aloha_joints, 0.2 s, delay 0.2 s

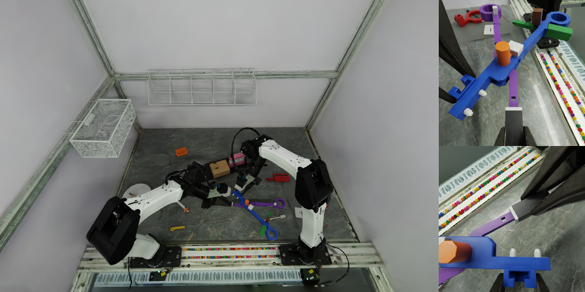R joints 31 115 96 -88 -39 -115, 225 -48 148, -52 43 -74, 64 76 -1, 26. L joints -34 81 46 -22 53 52, 176 21 145, -19 -84 -51, -98 21 2, 15. Camera -114 58 871, 64 -2 -77, -2 -100 1
[-0.601, 1.420, 0.799, -0.387, 0.918, 0.901, 0.16, 0.542, 2.003, 1.670, -1.535, -0.683, -2.011, 0.28]

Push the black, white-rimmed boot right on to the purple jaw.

[-0.613, 1.424, 0.803, -0.371, 0.919, 0.890, 0.00, 0.542, 2.003, 1.670, -1.535, -0.683, -2.011, 0.15]
